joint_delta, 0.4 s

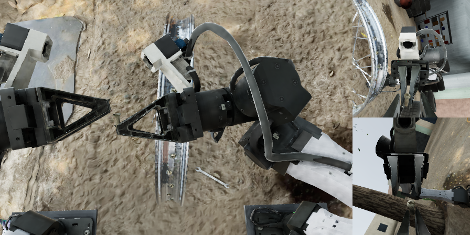R joints 46 78 60 29 -56 81, 159 60 550, -22 97 11, 28 17 -94, 7. L joints -22 54 71 -33 53 -59, 180 93 571, 24 -96 -16, -27 -23 94, 25. Camera 60 -1 870, 33 -2 -94, -3 -100 1

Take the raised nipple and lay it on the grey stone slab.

R507493505503507505493 L496486490503505493501
